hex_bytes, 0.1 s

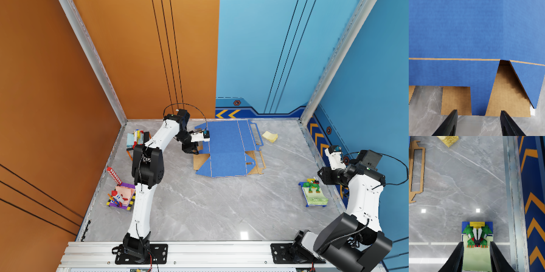R 493 713 399, 0 81 58, 100 0 0, 33. L -50 796 595, 47 88 3, 6 0 -100, 50. Camera 875, -1 76 65, 100 1 0

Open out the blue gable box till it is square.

8017F98078038127FDA2F7FB802821800800800730
